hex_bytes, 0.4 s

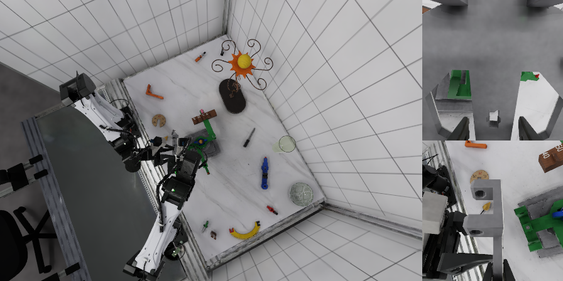R -144 753 70, -31 76 57, 94 34 6, 9. L -183 831 88, 93 35 9, 23 -39 -89, 48. Camera 976, 0 98 17, 100 0 0

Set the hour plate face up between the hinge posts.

8A483D59E79D90A7E3FFF8B07FC66C84B7DB88783A
